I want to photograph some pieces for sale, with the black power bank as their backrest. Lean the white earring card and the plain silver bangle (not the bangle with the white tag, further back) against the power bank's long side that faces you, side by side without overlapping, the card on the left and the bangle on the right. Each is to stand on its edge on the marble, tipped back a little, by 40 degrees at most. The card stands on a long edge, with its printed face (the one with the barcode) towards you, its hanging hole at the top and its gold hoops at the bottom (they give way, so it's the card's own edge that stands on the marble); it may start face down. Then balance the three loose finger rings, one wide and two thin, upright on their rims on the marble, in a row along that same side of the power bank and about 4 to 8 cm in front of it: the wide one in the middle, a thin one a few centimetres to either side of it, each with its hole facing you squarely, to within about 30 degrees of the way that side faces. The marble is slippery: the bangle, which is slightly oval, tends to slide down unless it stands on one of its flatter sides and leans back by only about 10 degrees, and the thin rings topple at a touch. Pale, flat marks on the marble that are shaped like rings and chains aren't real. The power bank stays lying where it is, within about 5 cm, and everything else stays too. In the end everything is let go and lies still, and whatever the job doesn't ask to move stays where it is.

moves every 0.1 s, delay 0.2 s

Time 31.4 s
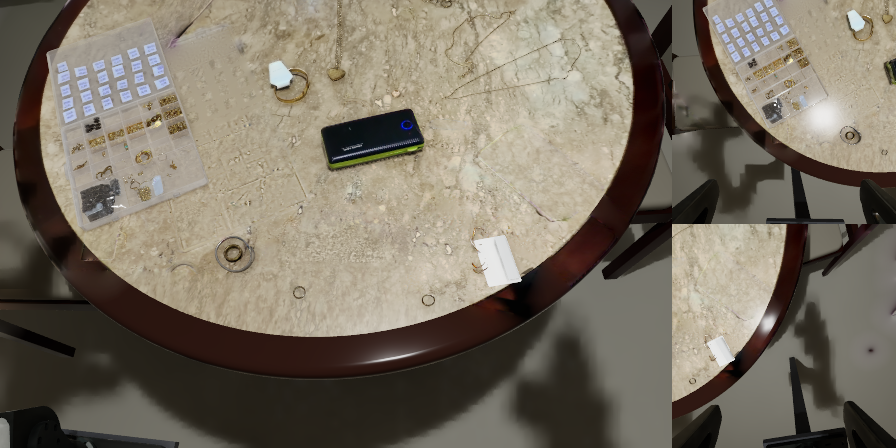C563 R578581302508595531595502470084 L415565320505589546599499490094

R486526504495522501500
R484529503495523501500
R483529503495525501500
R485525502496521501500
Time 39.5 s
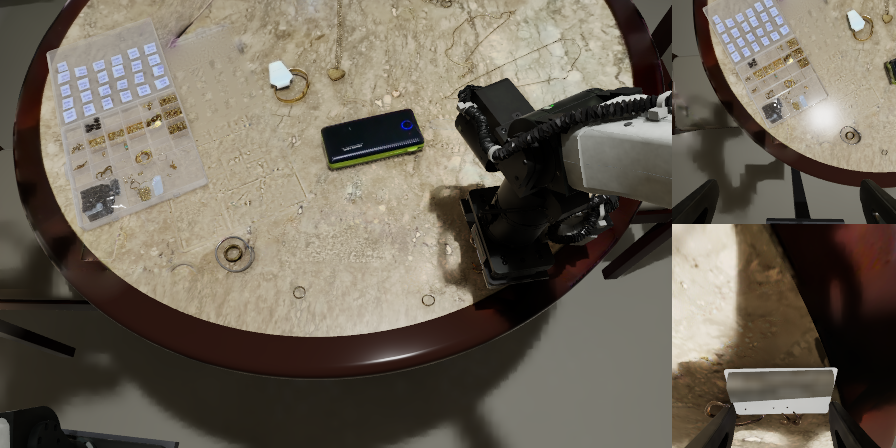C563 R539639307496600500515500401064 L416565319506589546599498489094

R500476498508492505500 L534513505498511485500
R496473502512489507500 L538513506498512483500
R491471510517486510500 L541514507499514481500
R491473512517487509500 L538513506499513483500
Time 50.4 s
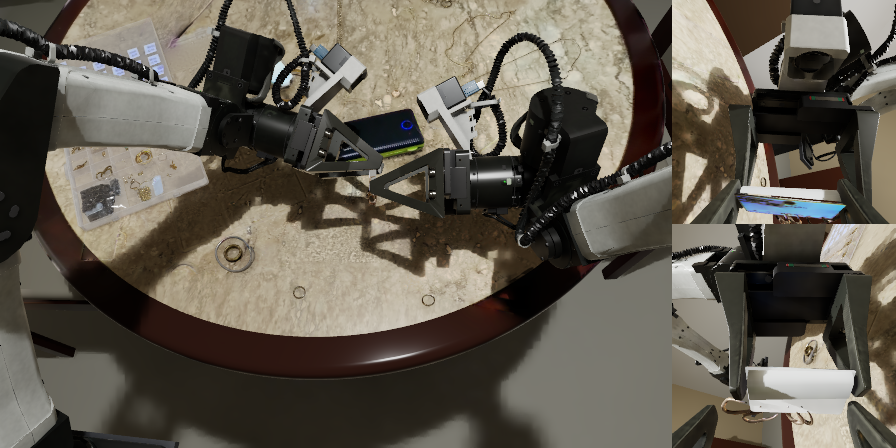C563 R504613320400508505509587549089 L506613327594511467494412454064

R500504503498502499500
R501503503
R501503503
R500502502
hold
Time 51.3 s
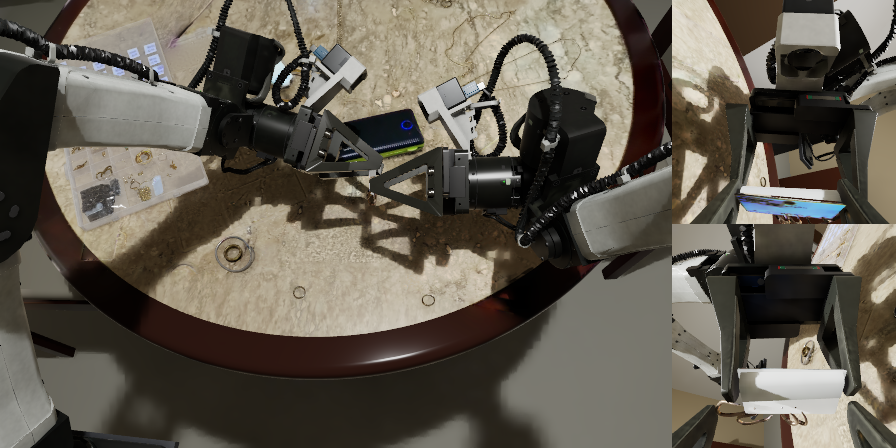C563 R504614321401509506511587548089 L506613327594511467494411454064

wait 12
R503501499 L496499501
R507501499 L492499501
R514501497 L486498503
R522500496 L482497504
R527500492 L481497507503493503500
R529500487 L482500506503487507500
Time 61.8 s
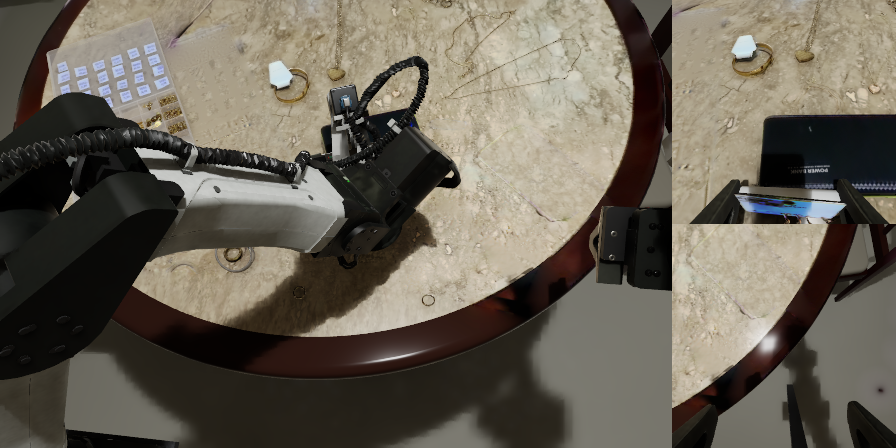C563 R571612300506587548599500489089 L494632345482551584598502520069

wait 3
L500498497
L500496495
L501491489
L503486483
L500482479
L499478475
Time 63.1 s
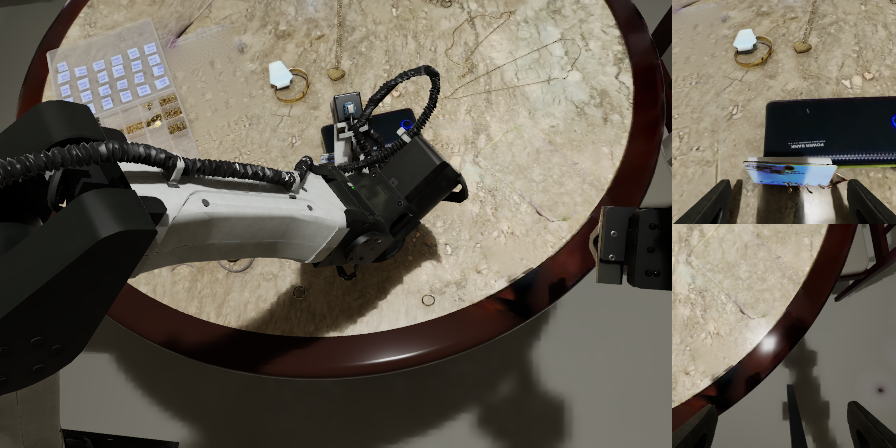C563 R571612300506587548599500489089 L494629339485556582599502517077

L478497480478514499500
L478501479477516500500
L480501476477517501500
L481501475477517501500
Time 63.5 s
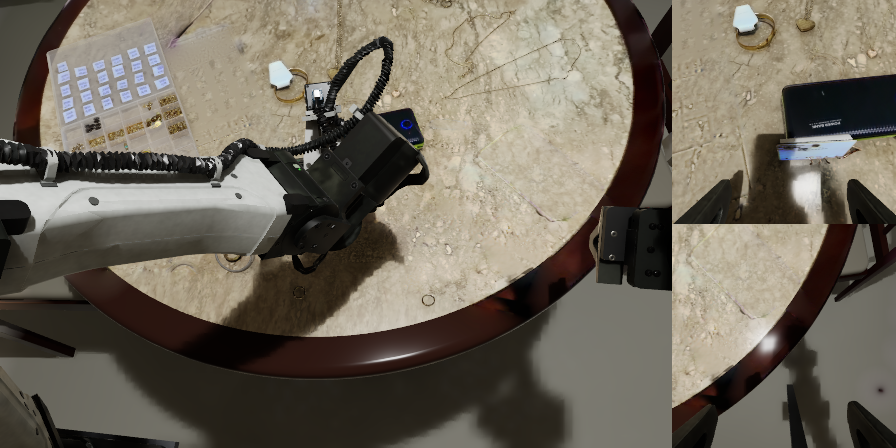C563 R571612300506587548599500489089 L488627335496571571600500506077

L481500474476517502500
L480500473476518503500
L479499472476518504500
L481496472477518503500
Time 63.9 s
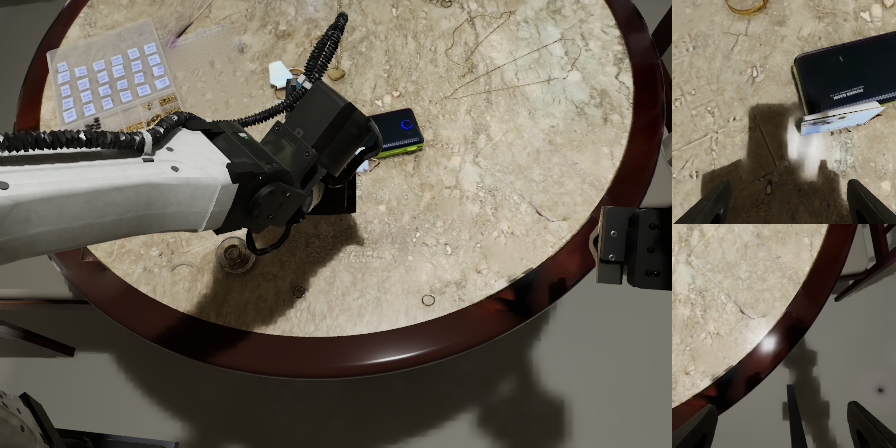C563 R571612300506587548599500489089 L482629331503585553600501493077

L483492474478518503500
L484489476478518502500
L484488476479518503500
L483489475478517504500
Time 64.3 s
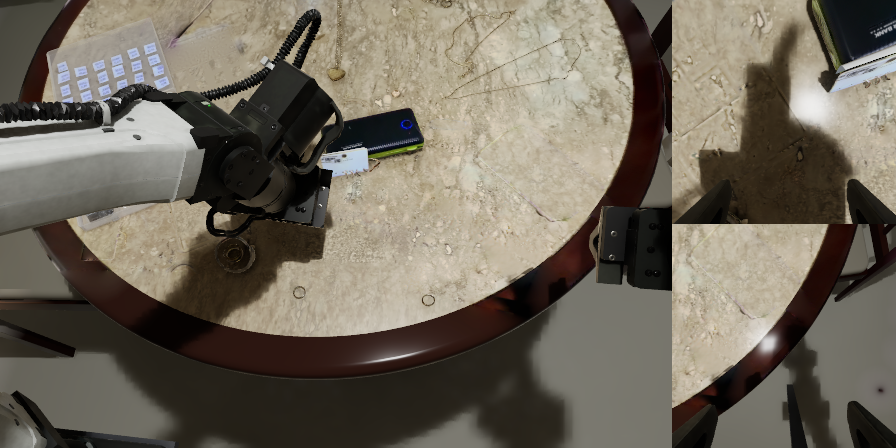C563 R571612300506587548599500489089 L475631326505594532598502478077

L482493472477518506500
L480497471476517507500
L478504470475517509500
L477507468474517511500
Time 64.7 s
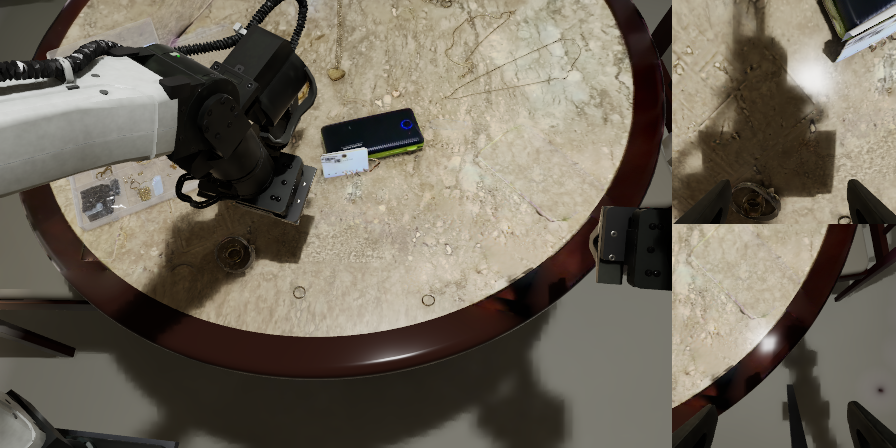C563 R571612300506587548599500489089 L471627324505598517593501465077

L478506469475517511500
L479504471477515510500
L482501474480512508500
L484500475483510508500
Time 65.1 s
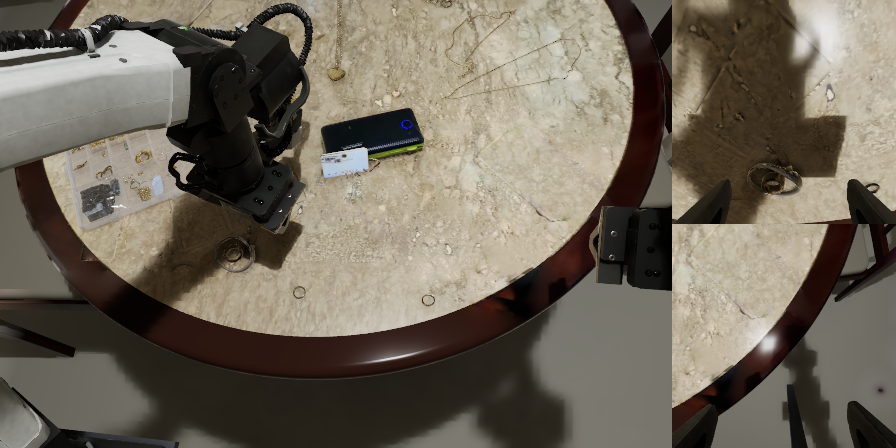C563 R571612300506587548599500489089 L466630320496600497587502451077

L486499477484508507500
L486499478485508507500
L486499479485507507500
L487498481488505506500
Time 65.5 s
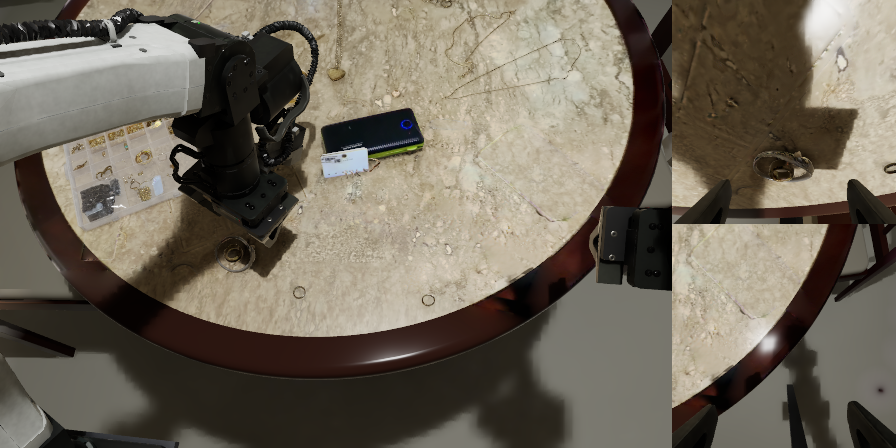C563 R571612300506587548599500489089 L463632317490599487582501443077

L487497482488505506500
L486496482488505507500
L488496484489504506500
L489496484491502506500
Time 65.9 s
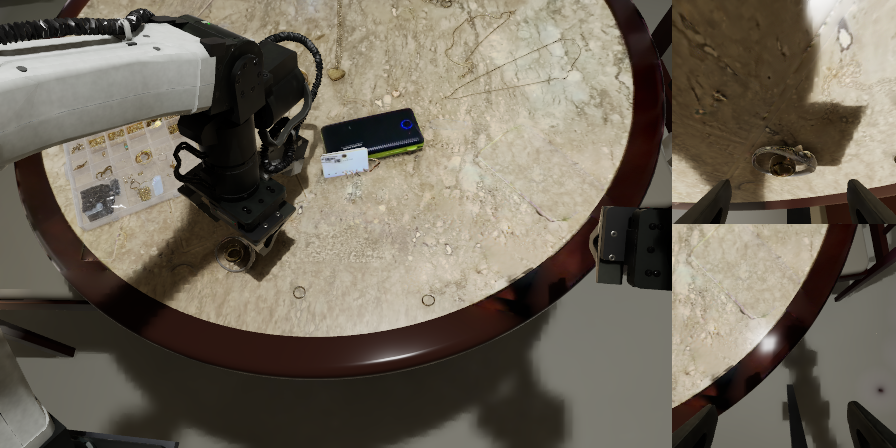C563 R571612300506587548599500489089 L462632315486597482579500439077

L489495486493501505500
L490495487493501505500
L490495487494501504500
L490495487494501504500
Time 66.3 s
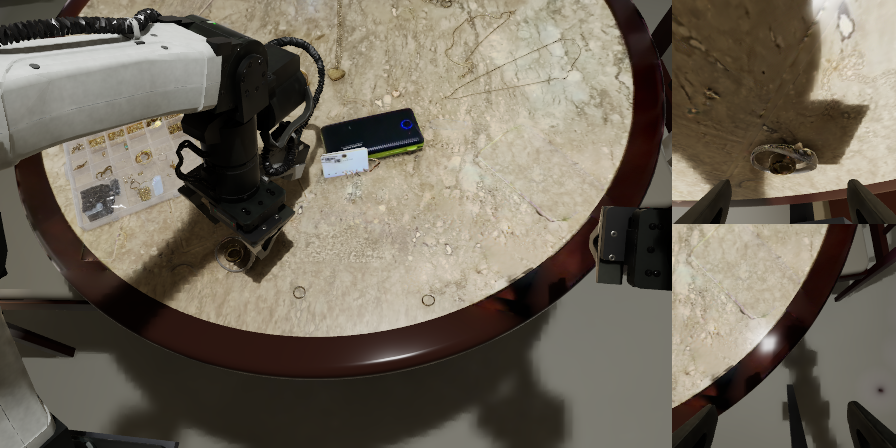C563 R571612300506587548599500489089 L461633315485597480579499438077

L491495488494501504500
L493496490495500503500
L495497494497500502500
L498498497
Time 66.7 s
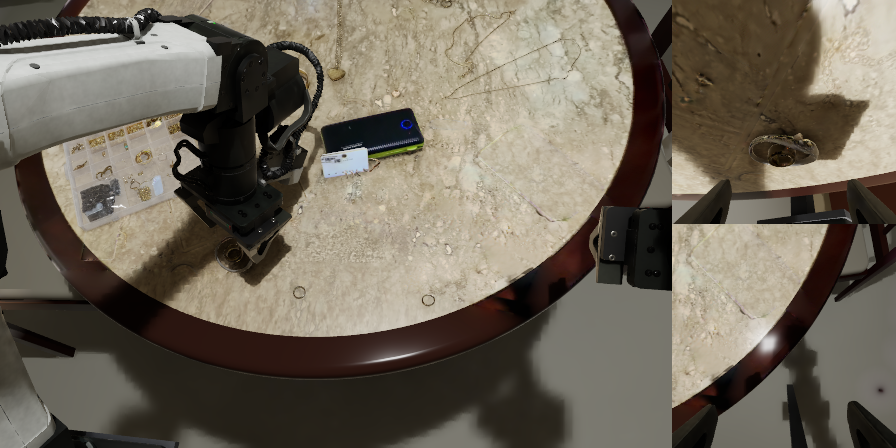C563 R571612300506587548599500489089 L460632312482595476578499438077

hold
hold
hold
hold
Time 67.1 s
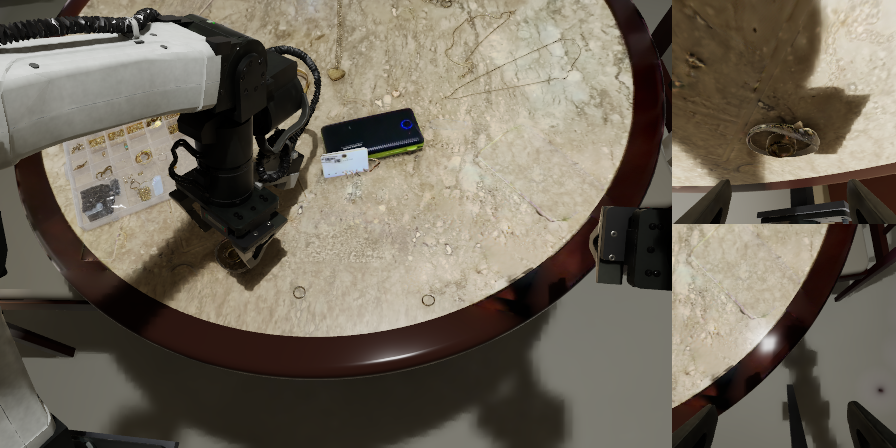C563 R571612300506587548599500489089 L459631311481595474578498438077

L500507503
L499512505502500499500
L499514506
L499518505
L499520503
L500519502
L501518502
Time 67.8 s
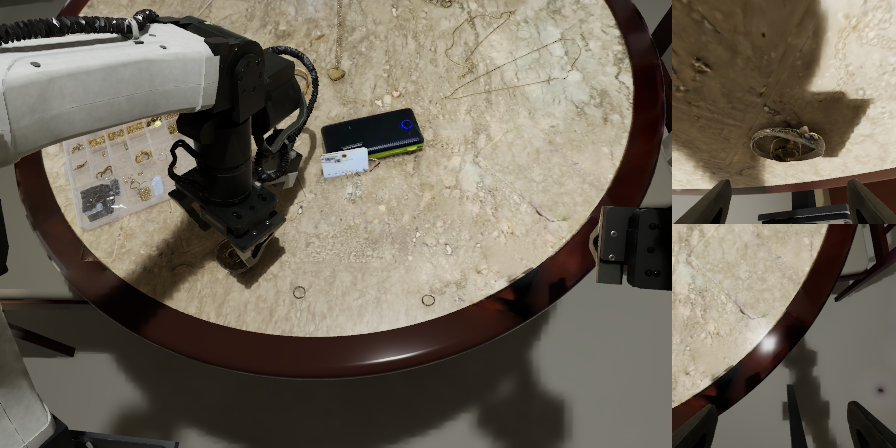C563 R571612300506587548599500489089 L458633312481595474578499438077

L501517503
L500517502501500499500
L500517502
L500515502
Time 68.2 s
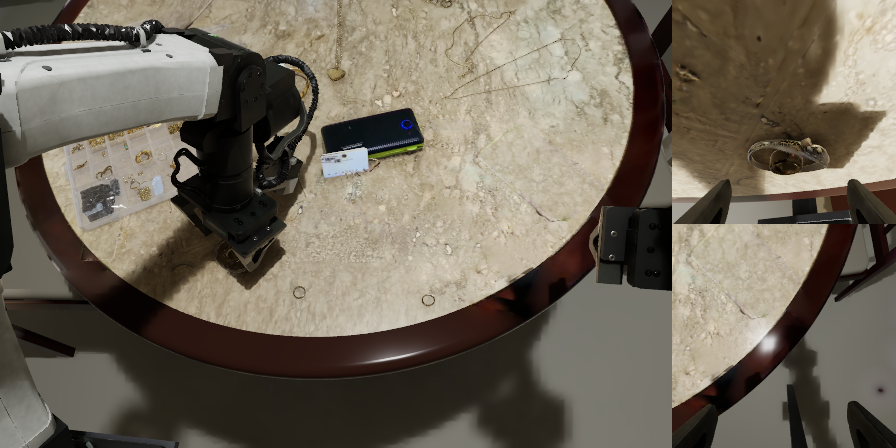C563 R571612300506587548599500489089 L458636312481595474578499438077

L500514501
L501512501
L501511501
L501510502501500500495
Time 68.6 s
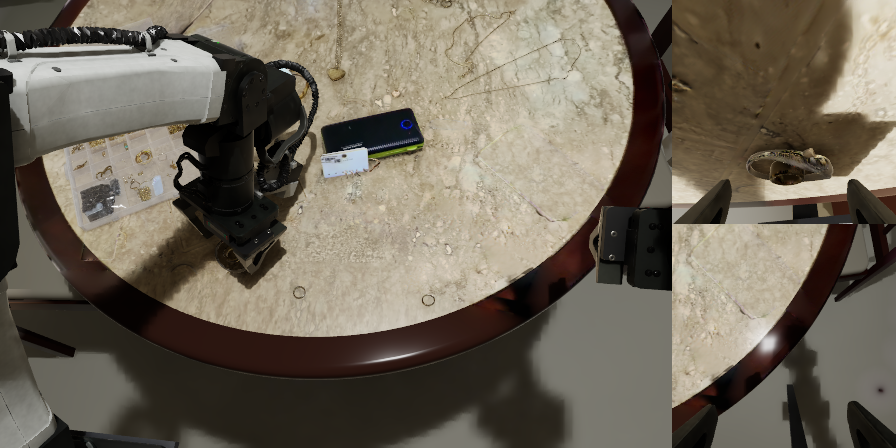C563 R571612300506587548599500489089 L458637312481595474578498438077

L501510501501500500495
L501510501501500500494
L501508501501500499494
L501505501501500499494
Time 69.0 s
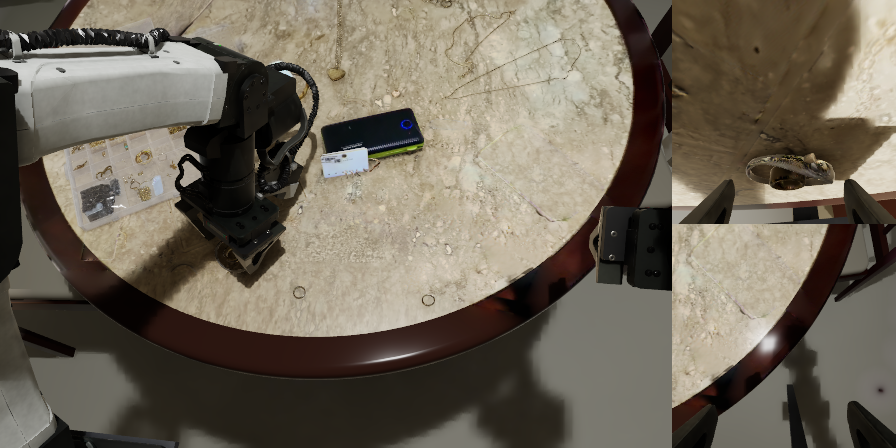C563 R571612300506587548599500489089 L457638312481595474578499438071

L501502502501500499494
L501501501500500500494
L501501500500500499494
L501501500500500499494
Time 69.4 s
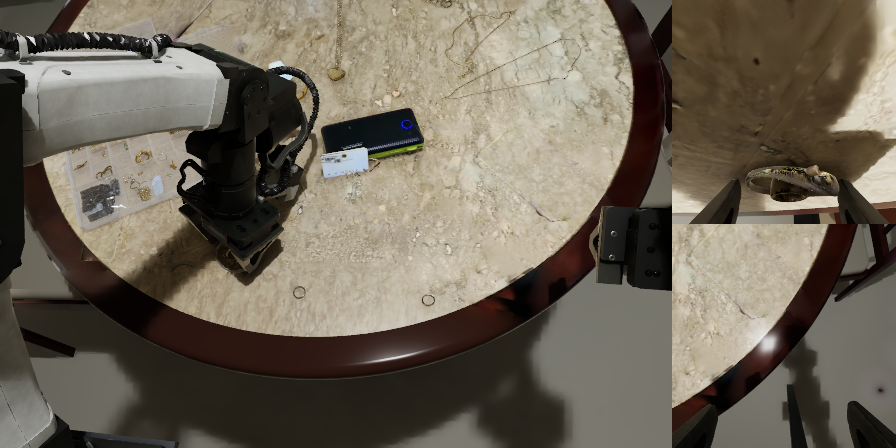C563 R571612300506587548599500489089 L457639312481595475578499437062

L501501499500500499494
L501501500500500499494
L501501500500500500494
L501501500500500500495
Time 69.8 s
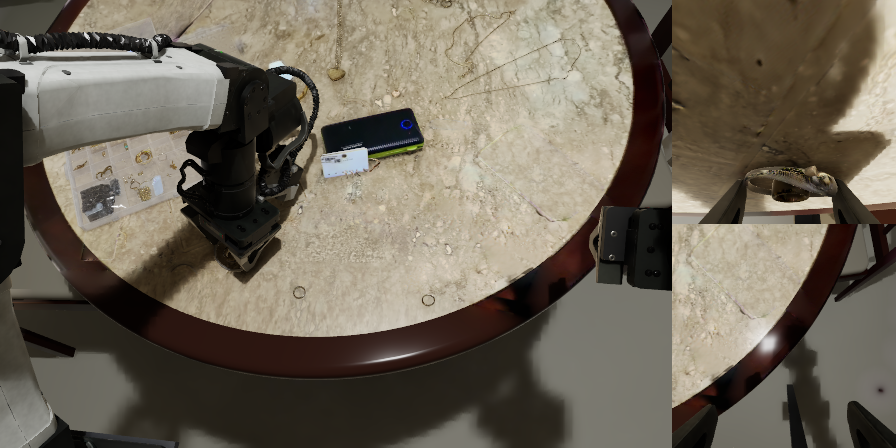C563 R571612300506587548599500489089 L457639312481595475578499437057

L501501500500500500495
L501501500500500500507
hold
hold
hold
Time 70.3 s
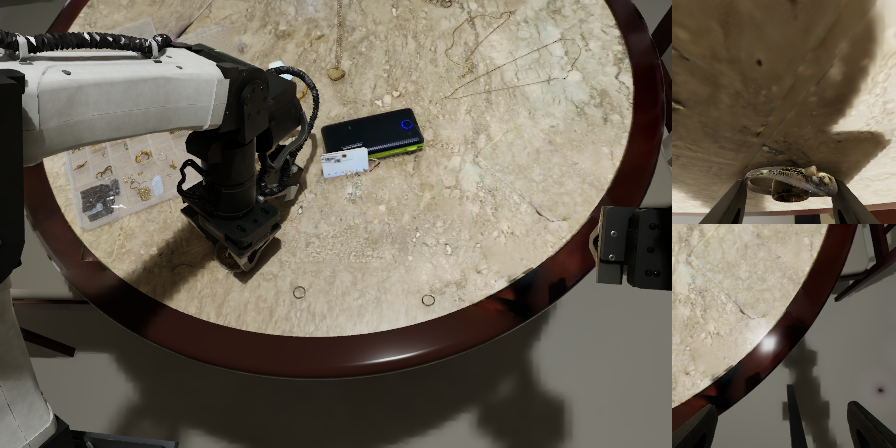C563 R571612300506587548599500489089 L457639312481595475578499437057

L501496500
L501492500
L501481500
L501470500
L504462501505495495500
L506456501511490491500
L515458504515486488500
L523464509518483486500
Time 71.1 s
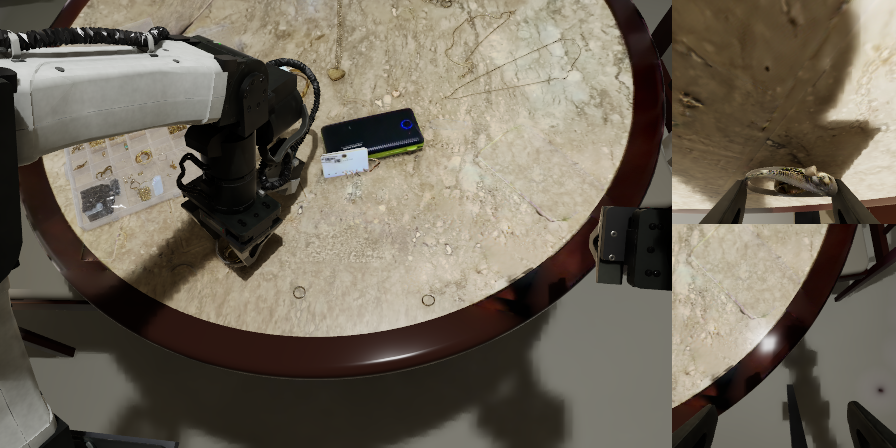C563 R571612300506587548599500489089 L458636313483596478579500438057

L533475516520482486500
L537483517521482486500
L543483519523483486500
L545479521525482485500
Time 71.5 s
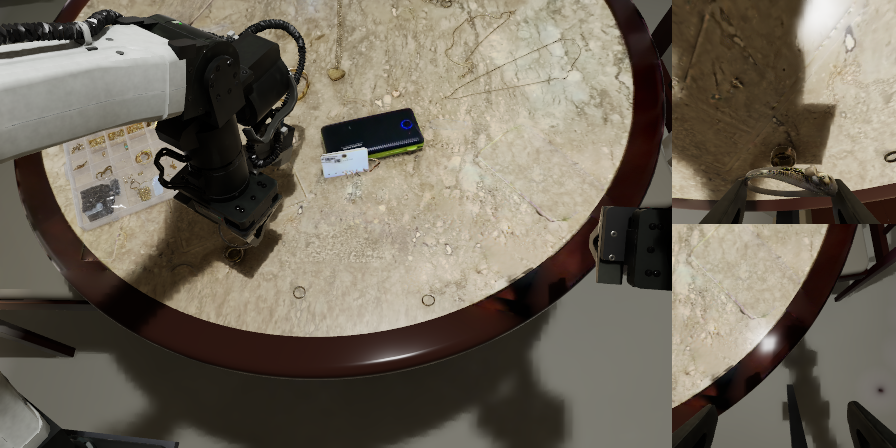C563 R571612300506587548599500489089 L463630317495600493587501451057

L545476526528481486500
L544475529529481486500
L542474531530480488500
L542473532531480488500
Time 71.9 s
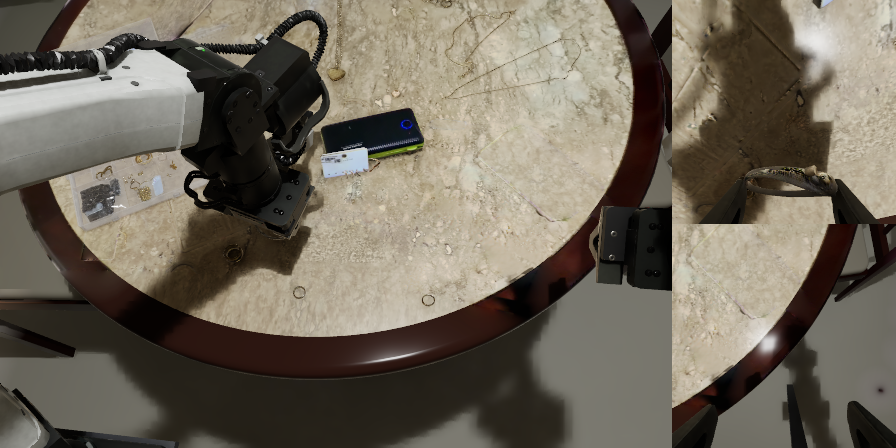C563 R571612300506587548599500489089 L475630320503599511593501463057

L541472533532480489500
L541473533532480489500
L540474534532479491500
L540478535531479492500
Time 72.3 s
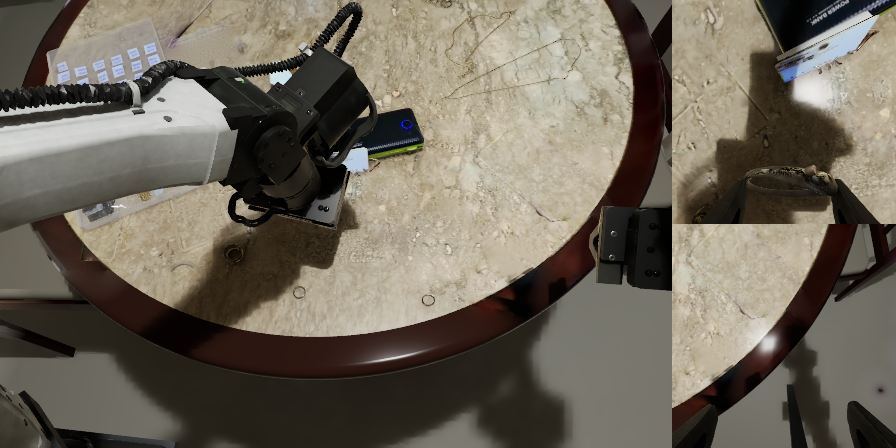C563 R571612300506587548599500489089 L487627325506593536597503477057

L541477536531479493500
L543471537533479492500
L544466537535480492500
L542465536535480493500
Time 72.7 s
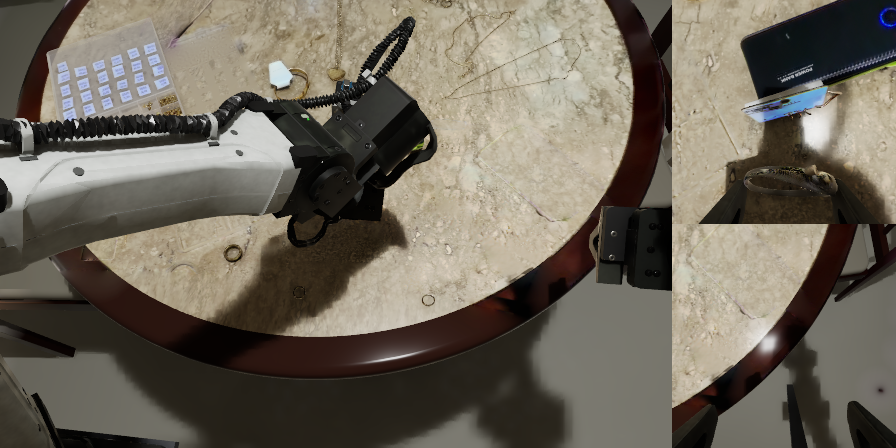C563 R571612300506587548599500489089 L497629332498583556599508492057

L540467534534480494500
L538467532533480495500
L529468526529482496500
L521468519525485497500
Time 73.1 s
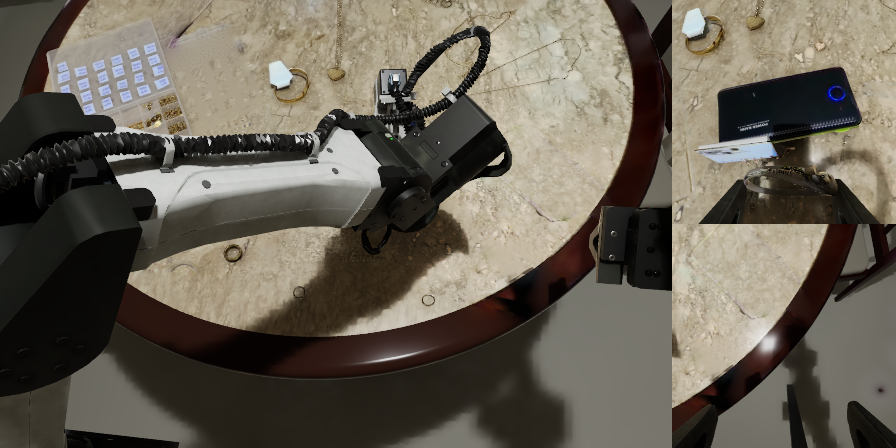C563 R571612300506587548599500489089 L510627340489565575599508508057

L509480512518489497500
L504491507514492497500
L503495504510494497500
L504498503509496496500
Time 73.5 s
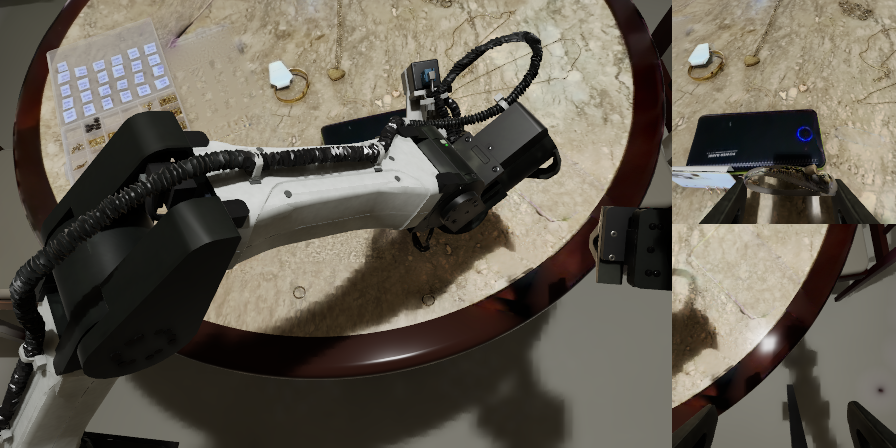C563 R571612300506587548599500489089 L515626345482553583598505518057

L504498502508497496500
L504498501508497496500
L504496501507497497500
L504497501507497497500
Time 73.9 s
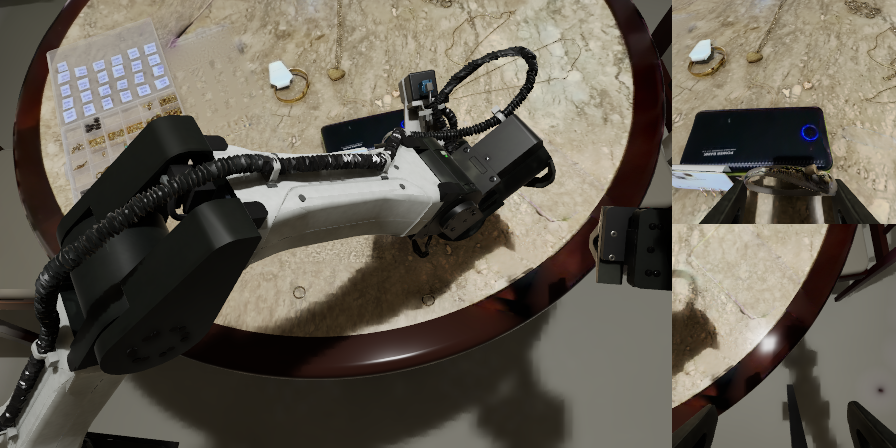C563 R571612300506587548599500489089 L514629345481552583598504519057

L504497500507497497500
L503497500507497497500
L503495500506498498500
L503495500506498498500
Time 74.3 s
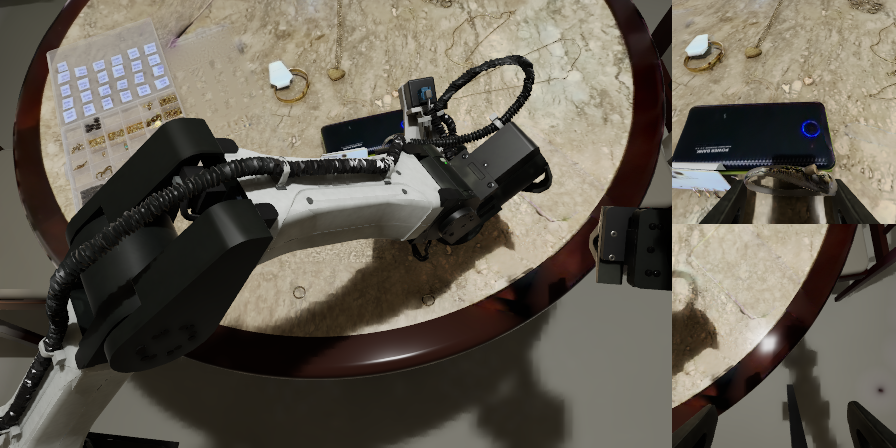C563 R571612300506587548599500489089 L514632345481552583598504520057

L503495500506498498500
L503494500506498498500
L503493500506498498500
L504491500506498498500
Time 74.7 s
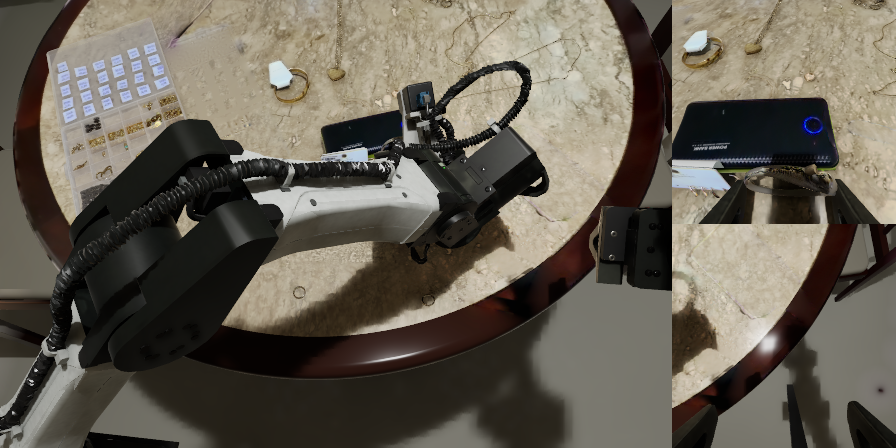C563 R571612300506587548599500489089 L514633345481552583598505520057

L504490500506498498500
L504490501506498498500
L504490501506498498500
L504491500506498498500
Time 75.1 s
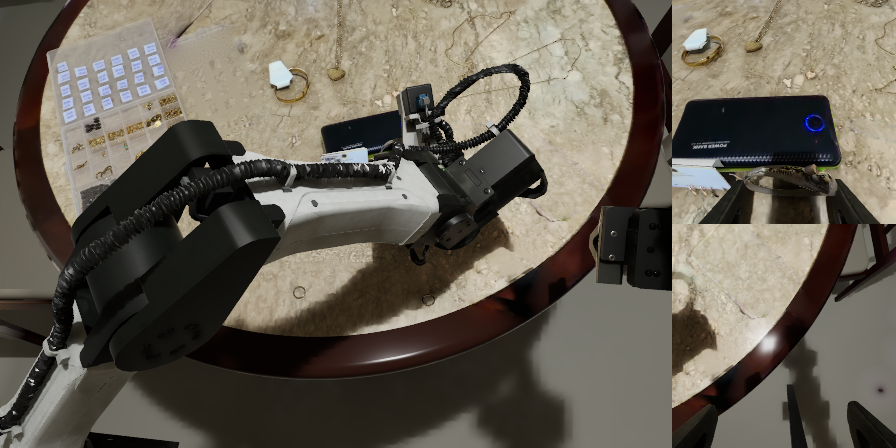C563 R571612300506587548599500489089 L514633345481552583598505520057

L504493500504498498500
L503495500503499498500
L502496501
L501496502
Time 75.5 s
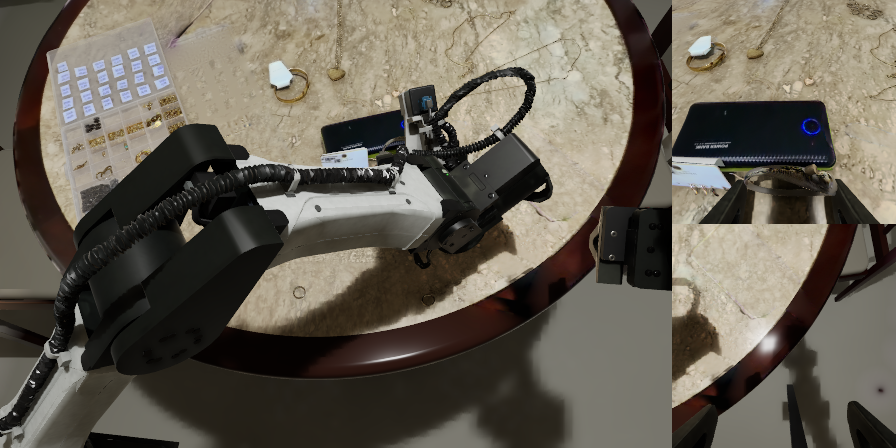C563 R571612300506587548599500489089 L515632345480548585598503521057

L501497502
L501498501
L501498501
L501498501
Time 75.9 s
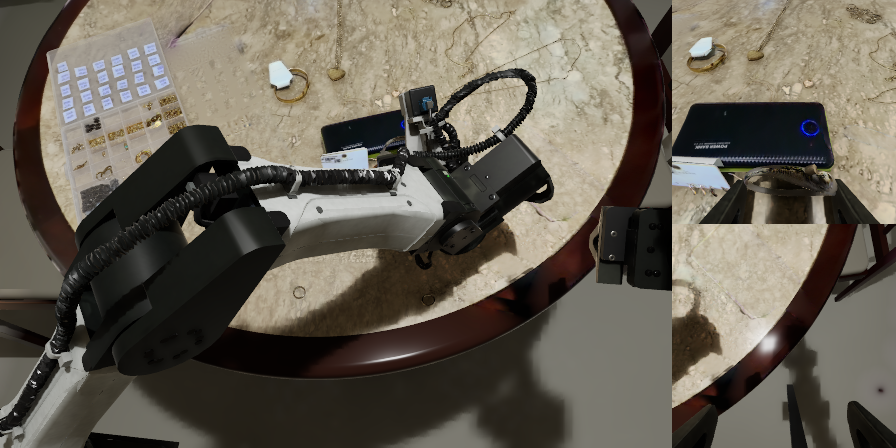C563 R571612300506587548599500489089 L515631345480547586598502522057

L501498501
L500498501
L501498501
L501498501
L500498501
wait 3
L500502502
L500505504499500499500
L500507505
L500510505
L499513507498500499500
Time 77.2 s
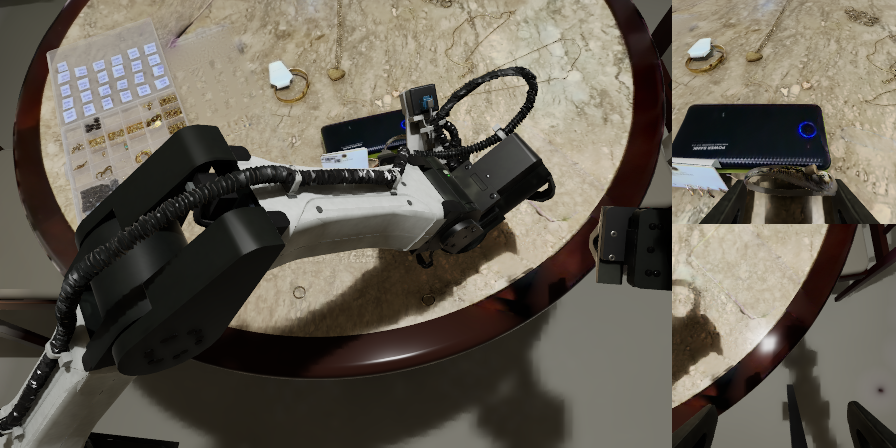C563 R571612300506587548599500489089 L515631345481547586598501522057

L498515507
L497515508
L497514507
L498511506
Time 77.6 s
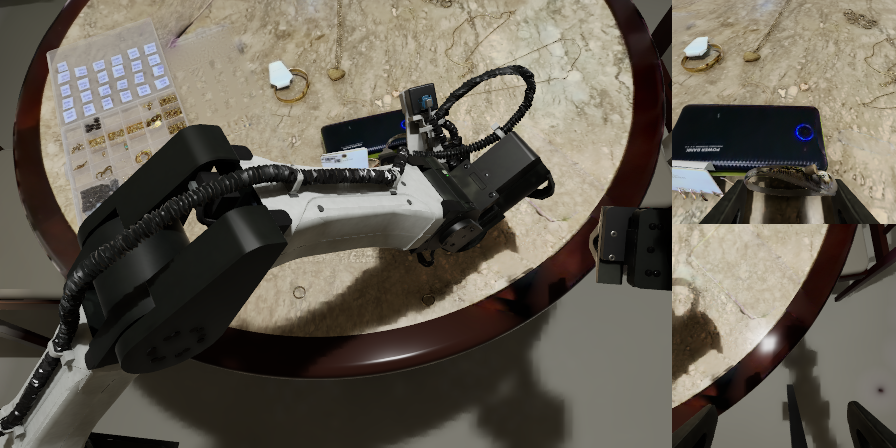C563 R571612300506587548599500489089 L515632347481547586598499522057

L499510504497501501500
L499510503497501501500
L499510503497501501500
L498511503497501501500
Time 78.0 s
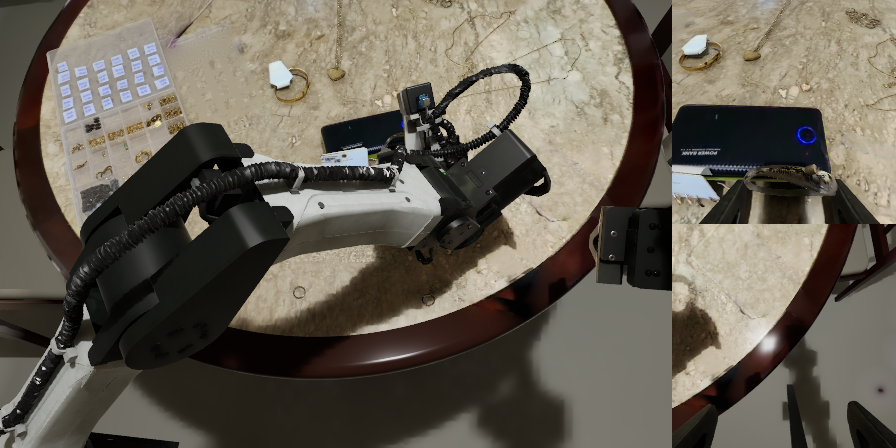C563 R571612300506587548599500489089 L515632347481547586597498522057

L498509503
L498506502
L500502500
hold
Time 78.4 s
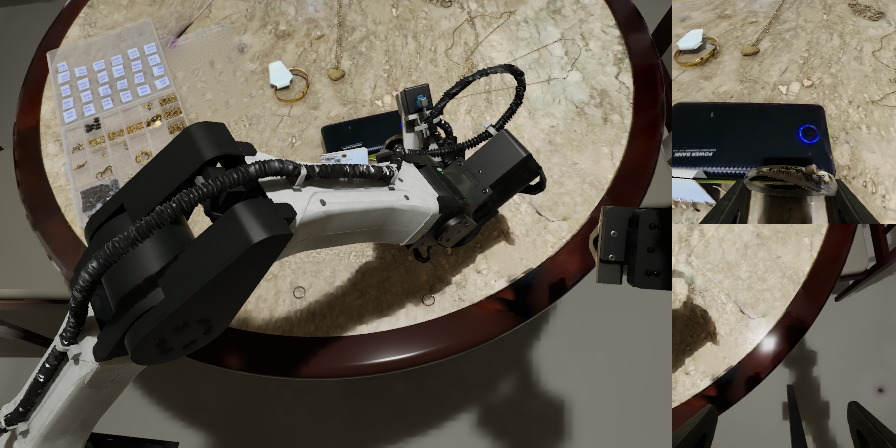C563 R571612300506587548599500489089 L515635348481549585598499522057

hold
hold
L500501499500500501514
L500501499500500501513
L500501499500500501507
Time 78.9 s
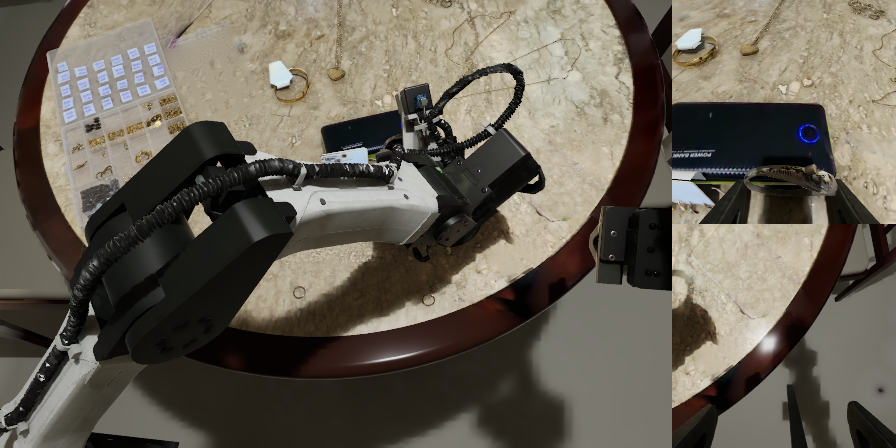C563 R571612300506587548599500489089 L515635348481549585598499522062

hold
hold
hold
hold
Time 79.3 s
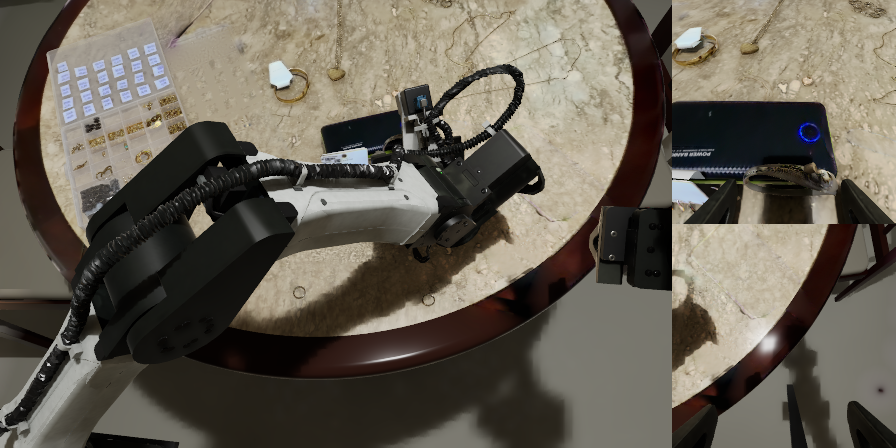C563 R571612300506587548599500489089 L515635348481549585598500522069

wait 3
L500498497
L500496495
L501491490
L500487486
L500482481
L500477478
L491475478495501497495
L481474480489501495495
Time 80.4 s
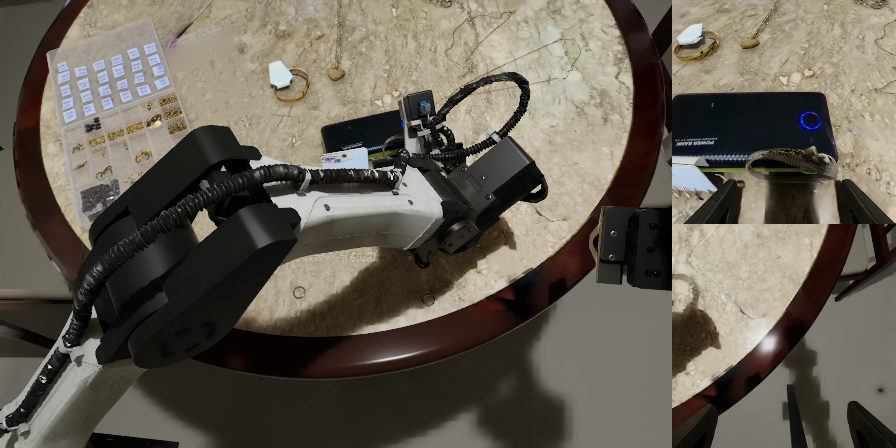C563 R571612300506587548599500489089 L516636344481551584598503520069

L471474481483502493494
L470478480480503491494
L465485482477503492494
L463492481476504494494
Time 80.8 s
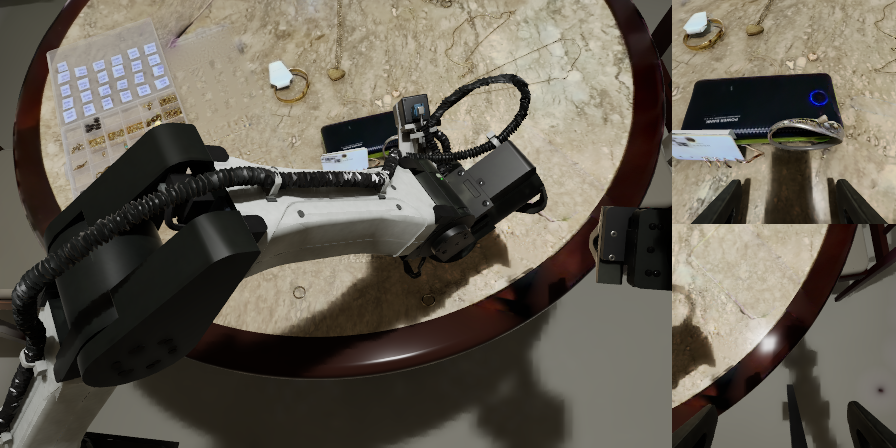C563 R571612300506587548599500489089 L511632338486561578599502516060

L464494479475505495494
L465494476474506496494
L466492475474507496494
L465491474474507496494
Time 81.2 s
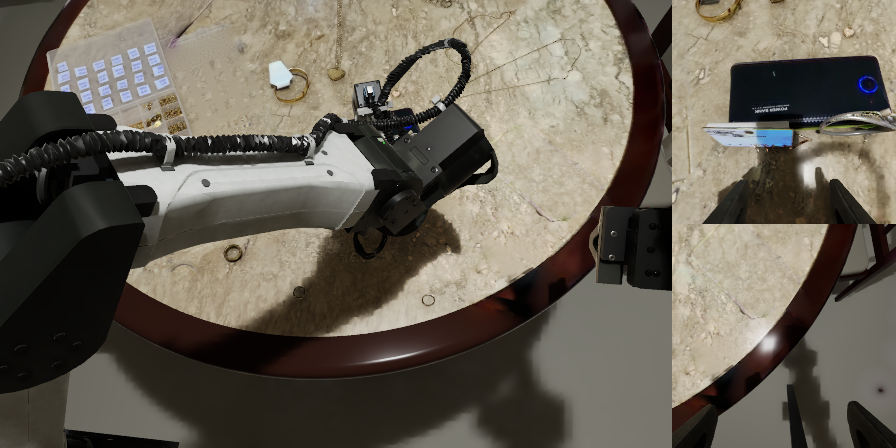C563 R571612300506587548599500489089 L501631335491577563599500514052

L464492473473507497494
L464493471473508498500
L464494470473508498500
L463494468473508498500
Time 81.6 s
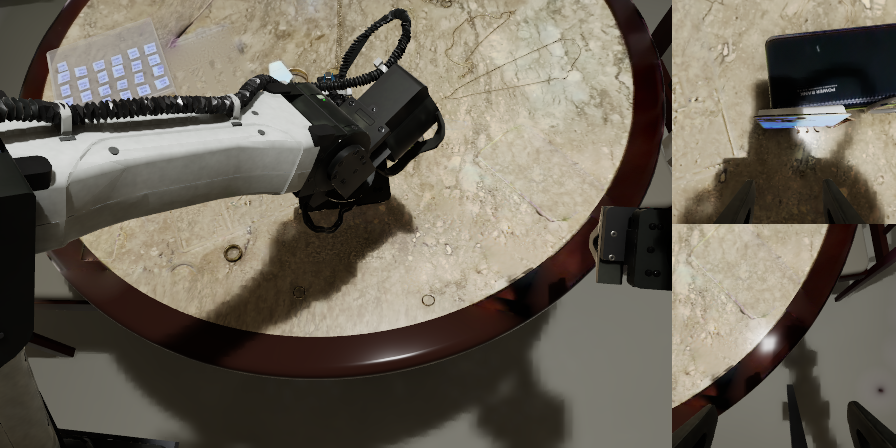C563 R571612300506587548599500489089 L491630332496590543599500510044

L463492467472508498500
L463491466472508498500
L465490466472508498500
L467488467473508498500
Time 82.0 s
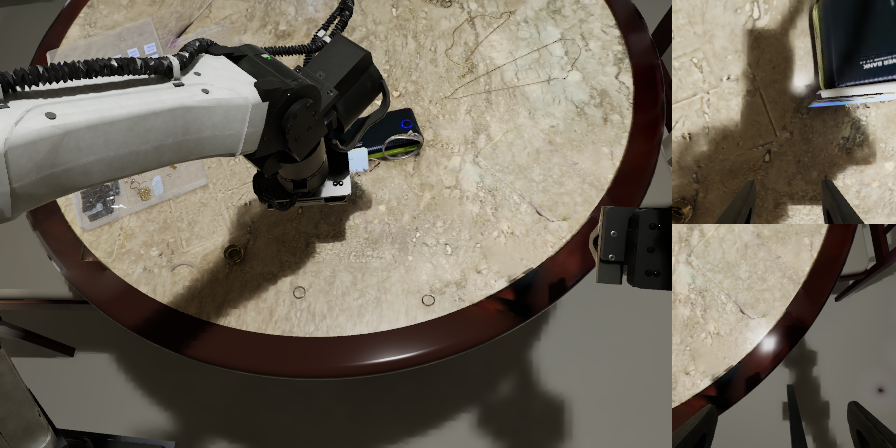C563 R571612300506587548599500489089 L481631327497598520600502505044

L469487469473508497500
L470490469473507497500
L470495468473507498500
L472500468473507499500
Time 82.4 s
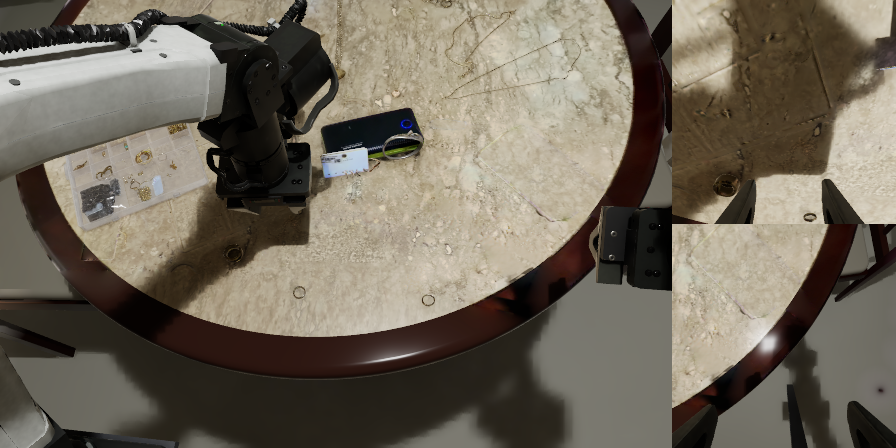C563 R571612300506587548599500489089 L471630323499600499600501500044

L478502470476506500500
L482501472479505500500
L485498474481504500500
L486496476483502499500
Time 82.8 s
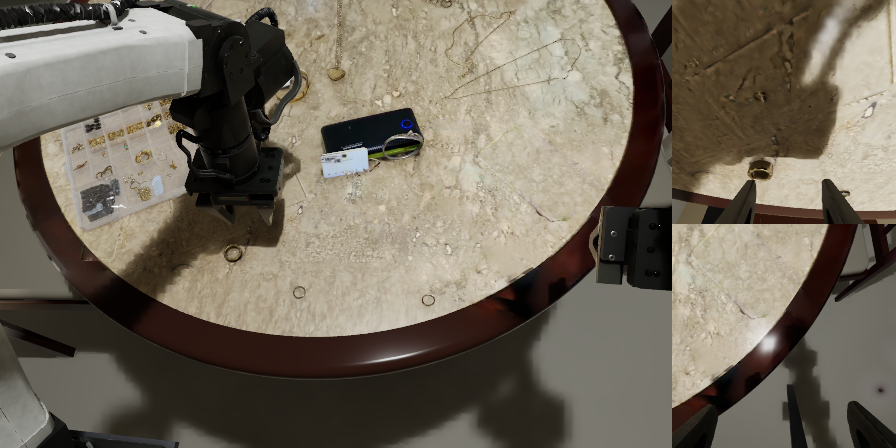C563 R571612300506587548599500489089 L463632319497598481600502494044

L487496478484501500500
L487496478485501500500
L491495480487500500500
L491494480487500499500
